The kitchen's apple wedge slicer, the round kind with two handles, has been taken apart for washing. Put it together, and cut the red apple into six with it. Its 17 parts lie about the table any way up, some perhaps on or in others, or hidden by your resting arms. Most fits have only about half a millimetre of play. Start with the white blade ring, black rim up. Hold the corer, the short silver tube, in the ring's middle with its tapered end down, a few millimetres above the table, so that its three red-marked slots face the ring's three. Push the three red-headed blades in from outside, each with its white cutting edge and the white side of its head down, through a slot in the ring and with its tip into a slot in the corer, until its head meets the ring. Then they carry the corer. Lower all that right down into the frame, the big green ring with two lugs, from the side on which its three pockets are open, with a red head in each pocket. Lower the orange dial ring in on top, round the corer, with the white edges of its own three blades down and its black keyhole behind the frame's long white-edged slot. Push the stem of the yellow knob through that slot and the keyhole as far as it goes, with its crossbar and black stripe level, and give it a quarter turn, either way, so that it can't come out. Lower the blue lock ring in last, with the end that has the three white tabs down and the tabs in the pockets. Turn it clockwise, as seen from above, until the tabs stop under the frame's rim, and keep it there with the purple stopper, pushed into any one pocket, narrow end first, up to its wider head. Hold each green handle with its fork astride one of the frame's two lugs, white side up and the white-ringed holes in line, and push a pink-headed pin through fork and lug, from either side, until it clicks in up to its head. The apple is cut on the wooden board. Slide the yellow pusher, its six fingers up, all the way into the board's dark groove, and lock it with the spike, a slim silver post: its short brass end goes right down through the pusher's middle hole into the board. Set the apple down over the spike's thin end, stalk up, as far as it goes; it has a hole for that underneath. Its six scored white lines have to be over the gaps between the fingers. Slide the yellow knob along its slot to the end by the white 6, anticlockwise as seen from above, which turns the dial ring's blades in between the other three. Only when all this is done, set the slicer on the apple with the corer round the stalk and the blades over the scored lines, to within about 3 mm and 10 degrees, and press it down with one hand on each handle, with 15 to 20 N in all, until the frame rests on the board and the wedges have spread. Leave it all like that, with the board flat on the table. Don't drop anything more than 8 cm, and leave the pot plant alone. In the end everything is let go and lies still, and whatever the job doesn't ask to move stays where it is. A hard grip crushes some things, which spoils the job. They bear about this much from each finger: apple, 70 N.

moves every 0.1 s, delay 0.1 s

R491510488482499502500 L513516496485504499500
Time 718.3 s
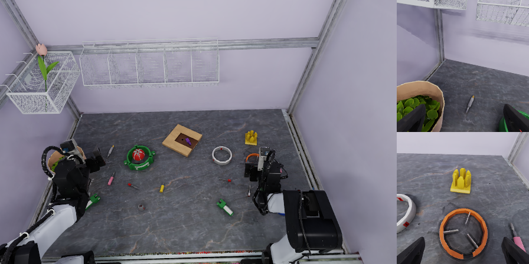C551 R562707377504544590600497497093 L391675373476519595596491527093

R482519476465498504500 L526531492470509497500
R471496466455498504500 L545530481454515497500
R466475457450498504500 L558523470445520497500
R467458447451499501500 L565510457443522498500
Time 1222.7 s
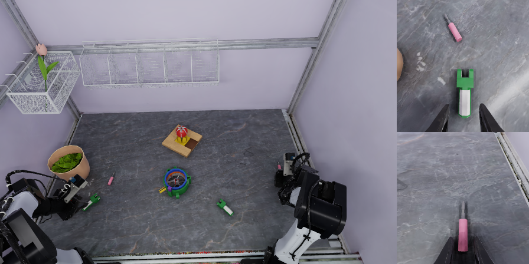C551 R589720374501558582600501498025 L387711336535582544578500438037

hold
hold
hold
L499509501500501502500
L497518503500503503500
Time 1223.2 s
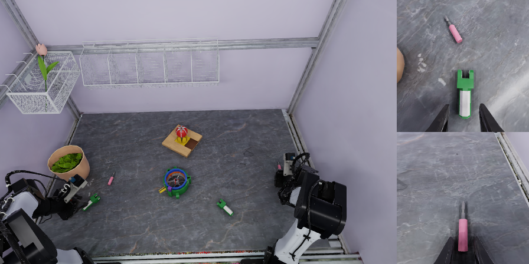C551 R589720374501558582600501498025 L387711336536582545578500438037

L498523503499503503500
R500501500 L498524502498503502500
L500522500497502501500
L502520498497502501500
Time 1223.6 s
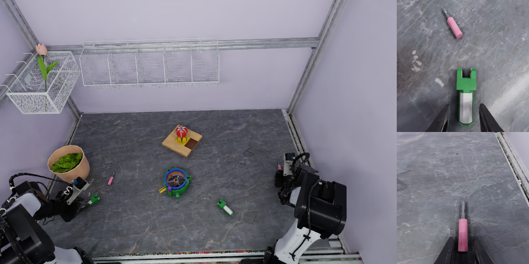C551 R589720374501558581600501498025 L387716337536582545578500437037

L502515498497502501500
L501511498497502501500
L500507499498502502500
L500506499497501501500
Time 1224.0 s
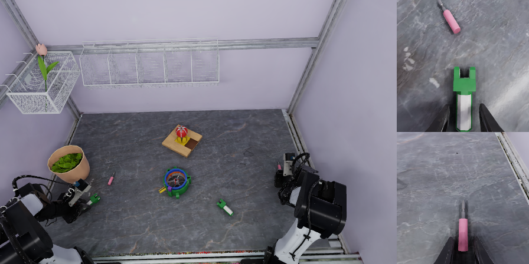C551 R589721374501558581600501498025 L387719336536582544578500437037

L501506498497501501500
L501506498497501501500
L500505498497501501500
L500504498
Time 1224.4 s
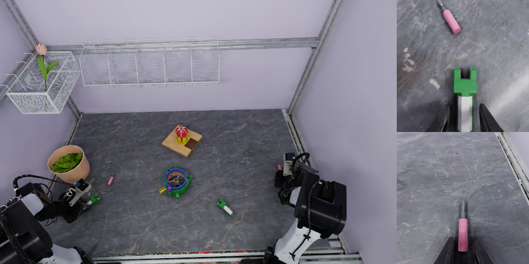C551 R589720374501558581600501498025 L388719336536582544577500436037

L499503498
hold
hold
hold
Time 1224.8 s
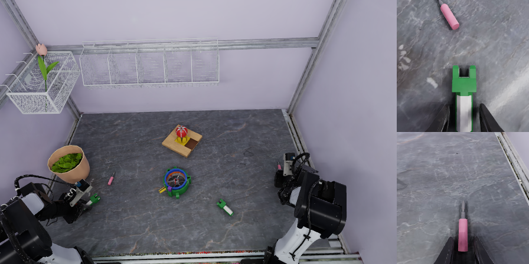C551 R589720374501558581600501498025 L388720336536583542577499436037

hold
R500500500500500500474 L500499500500500500463
R500500500500500500474 L500499501500500500463
R500500500500500500490 L500499501500500500483
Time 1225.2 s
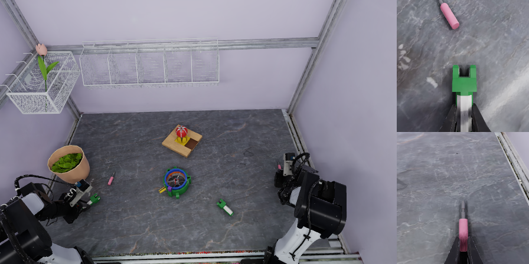C551 R589720374501558581600501498010 L387720336536584542577499436018

R500500500500500500491 L500499500500500500483
R500500500500500500491 L500499501500500500483
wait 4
R497495496497500501491 L504488496498500498490
R495489491494500503491 L507477491495500496490
R470489484486486505491 L512470489477487499490
R446491479481472505491 L517467489460474504490
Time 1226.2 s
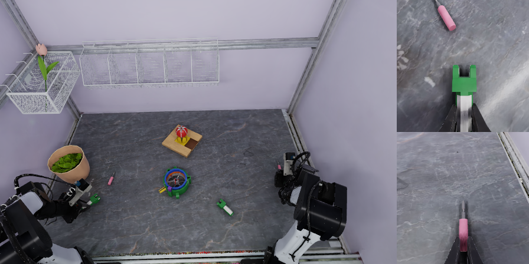C551 R588719373499560580600503499010 L388717335537585538577495437018

R424496477479458506491 L535472498460461512490
R411503471477450507491 L546479502465450520490
R409505464477449509491 L559487497480449523490
R410502460479449511491 L562488499492450525490
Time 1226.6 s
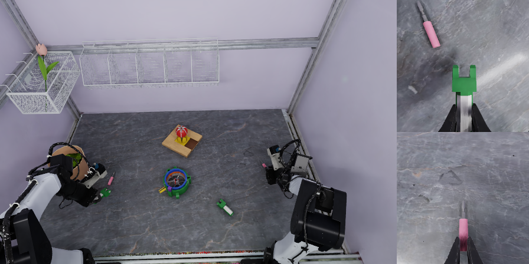C551 R572714373475570567595506530010 L401709338525595516586486451018

R413503455479451513491 L570488501505454522490
R415503451479453515491 L575487503516457519490
R417499449480455517491 L576488503523460512490
R419494448480457519491 L575490503528462507490
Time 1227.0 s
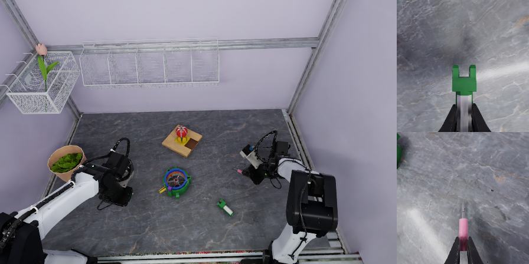C551 R542714366440574529564522574010 L431707334499599513597504477018

R422491447480459521491 L573495502529465500490
R424488447480462522491 L571496502530468495490
R430489449480467521491 L572496500529474490490
R436489452480471520491 L574497497527479487490
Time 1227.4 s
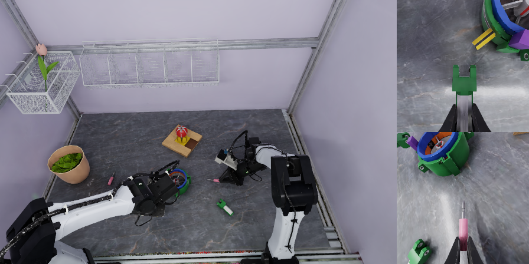C551 R517714357425565489522541589010 L458708328490594532599511498018

R451492462483479515491 L561499505521486488490
R465495471485485511491 L547500513516491490490
R483494479488493507491 L522498526512492493490
R494492484490497504491 L505497533509493497490
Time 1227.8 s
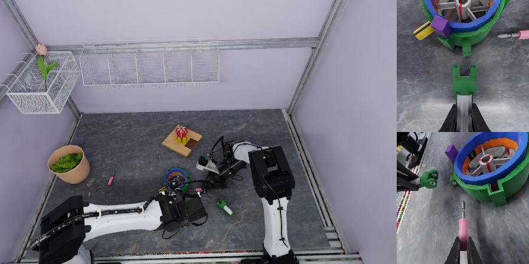C551 R501715349423553464494550586010 L478711325495589545600502506018

R500491486491500502491 L498495527507495498490
R500491487492500502491 L497495522506496500490
R500492488492500501491 L500495514506498500490
R501492488492500501491 L500495512506499500490
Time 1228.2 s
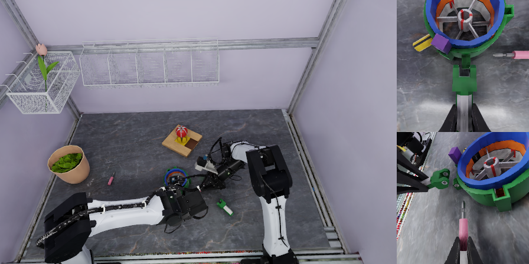C551 R500715348423551462492551586010 L478711329495589546599500511018

R501493489492500501491 L500495512506499500490
R501495491494500500491 L499495512505499501490
R501497494496500500491 L499496509504499501490
R501499497 L500497506503499500490
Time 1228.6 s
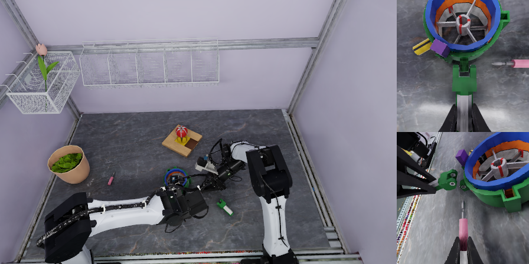C551 R500713346422548459491555583010 L478710331495587548599500510018

L499499504
L499500503
hold
hold
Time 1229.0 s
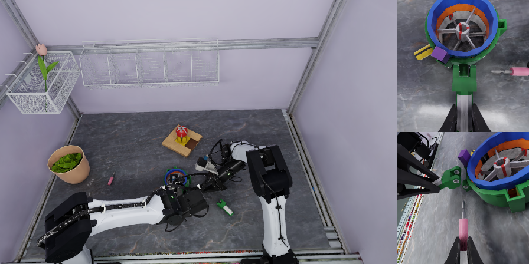C551 R500713346422547459491557582010 L478710332495586551599500511018

hold
L500501498
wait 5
L500502497499499501490
L500504496499498501490
L500506496498497501490
L503504497499497500490
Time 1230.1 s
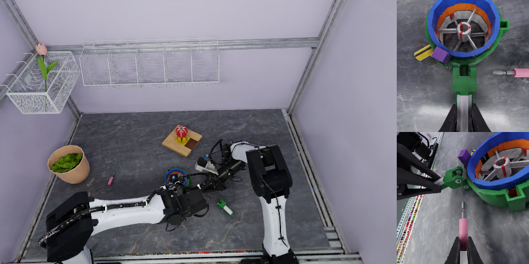C551 R500713346422547459491557582010 L478711332493586550599501512018

L503501497
L504499497
L503498497
L503498497
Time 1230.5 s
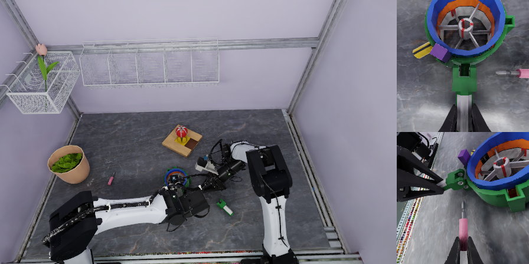C551 R500713346422547459491557582010 L478712332492586550599501514018

L503498498
L503498498
L502498498
hold
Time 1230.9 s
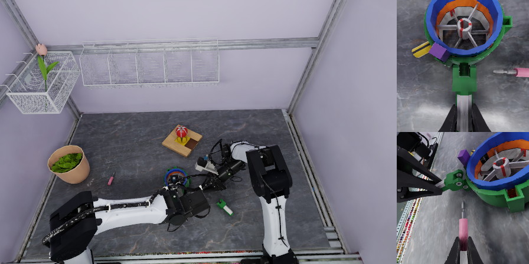C551 R500713346422548459491556582010 L478711332493586550599500514018

hold
hold
hold
hold
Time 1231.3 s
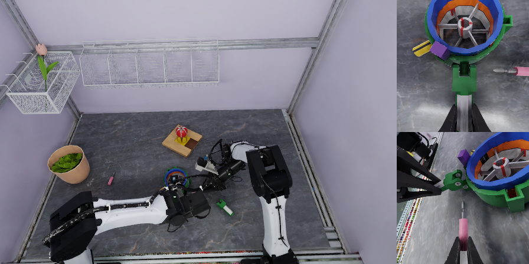C551 R500713346422548459491556582010 L478711332492587550599501514018

hold
L500502500
L500504500
L501506500
L501508500
L500509500
L500509500
L499508499
L499507499
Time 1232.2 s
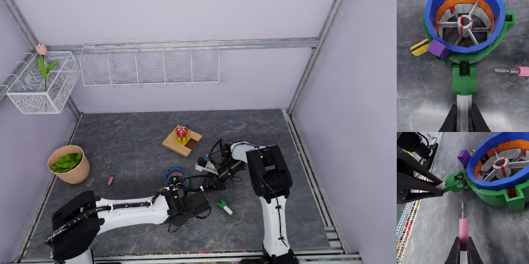C551 R500713346422548459491556582010 L478712332492587549599501514018

L499507499
L499506499
L498506499
L498506499
L499505499
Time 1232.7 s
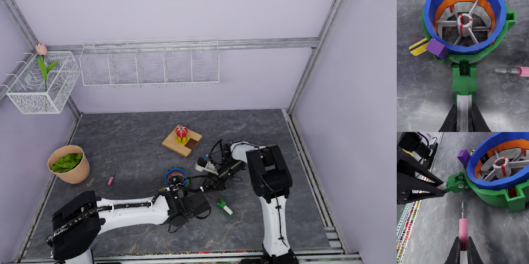C551 R500713346422548459491556582010 L478713332492587549599501514018

L499503500
hold
hold
hold
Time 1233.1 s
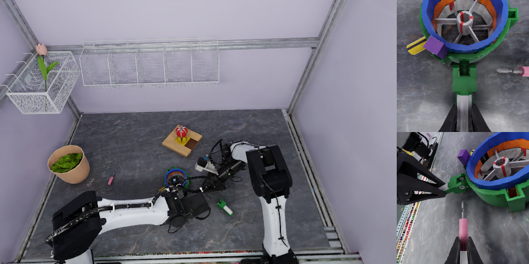C551 R500713346422548459491556582010 L478714332492587550599500514018

hold
R497503500500499501491 L499501500
R494506500499498502491 L500502500
R491507501500498502491 L500504500
R489504503502497503491 L500504500
R487497504503498503491 L500504500
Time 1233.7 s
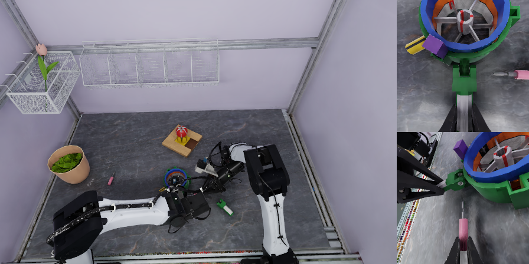C551 R500716344423547456491559580010 L478715332492587549599501514018

R487494505504499503491 L500504501
R489494505503500503491 L500504500
R491493505502500503491 L499505500
R493493505502501503491 L499503500
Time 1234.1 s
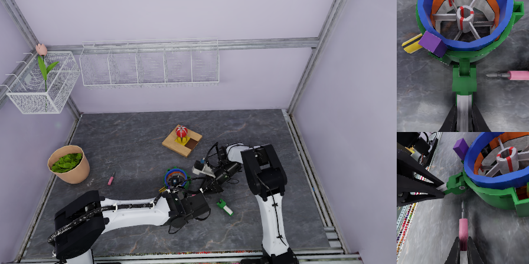C551 R498717344424547455489558581010 L478716331492587549599501515018

R494493505502501503491
R494492505502501503491
R494492504501500503491
R495492504
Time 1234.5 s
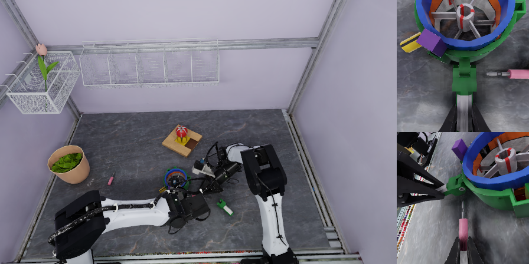C551 R497717345424547456489558581010 L478717331492587550599501515018

R496493503
R498495501
R499497499
R500498499
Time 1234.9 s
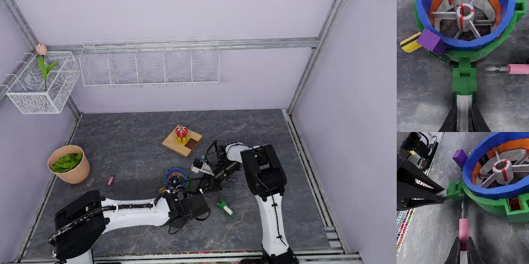C551 R496716346423546457488556582010 L478717331492587550599501515018

hold
hold
hold
hold
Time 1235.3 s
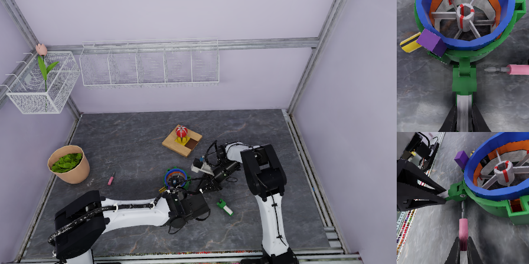C551 R496715346423546456488557581010 L478717331492587550599501514018

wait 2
R499501500 L500500501
R498502500
R498502500
R497503500
R497503500
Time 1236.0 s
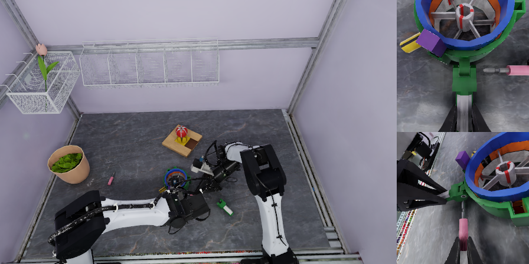C551 R496715345423546456487557581010 L478717331492587550599501514018

R496502501
R496502501
R496502501
R496502501
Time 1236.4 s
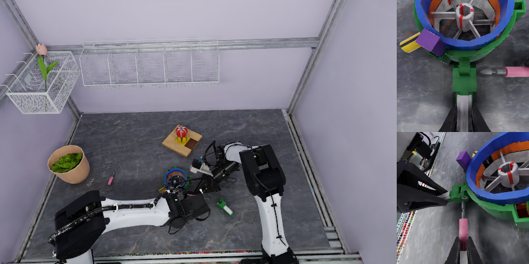C551 R495715345423546455487557581010 L478717331492587549599501514018

R497502501
R498502501
R499502501
R500502501
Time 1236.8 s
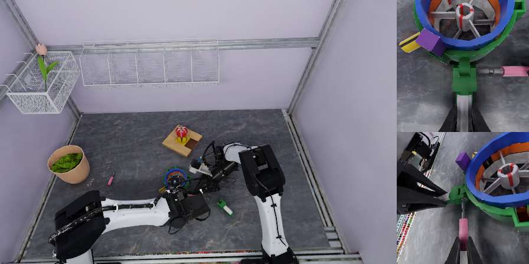C551 R494715345423546455487557581010 L478717331492587549599501514018

hold
hold
hold
hold
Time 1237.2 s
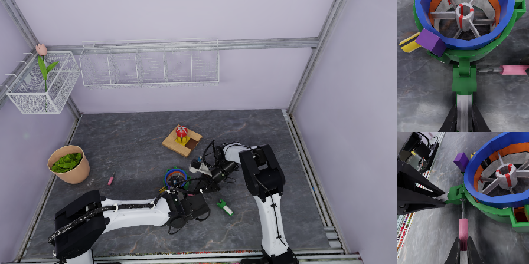C551 R494716345423546456487557581010 L478717331492587549599501514018

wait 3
R500498500 L500500501
hold
R500498500
R500498500
R500497500
R500497500
R500497500
R500497500
R500497500
R500497500
R500497500
hold
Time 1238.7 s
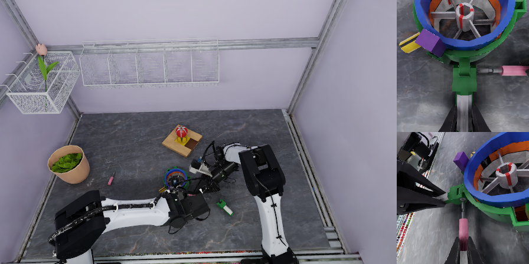C551 R494716345423546456488557581009 L478717332492587549599501514018

hold
hold
hold
hold
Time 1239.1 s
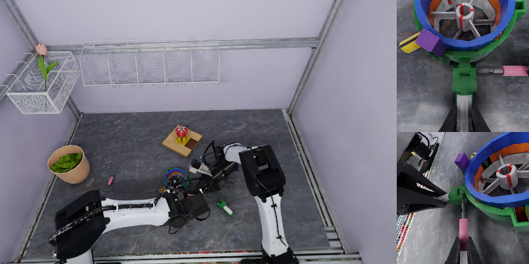C551 R494715345423546456488557581010 L478717332492587549599501514018

hold
R498500501
R496500500
R495501500
R494501500
R493501501
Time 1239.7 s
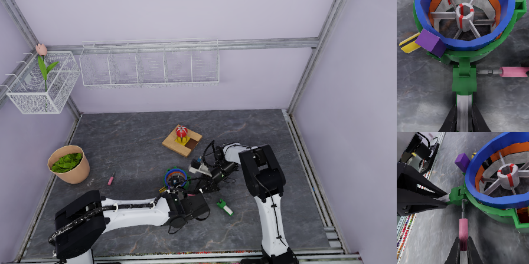C551 R494715345423546456488558580010 L478717332492587549599501514018

R493501502
R492501501
R491501501
R491500501
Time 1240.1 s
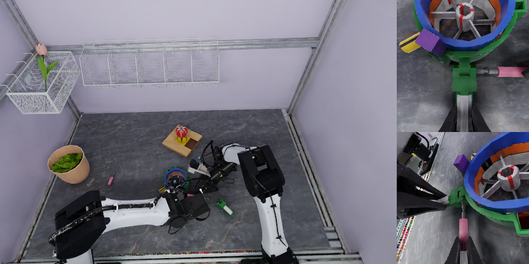C551 R493715345423546456489559580010 L478717332492587549599501514018

R491500500
R493500501
R495500501
R496501501
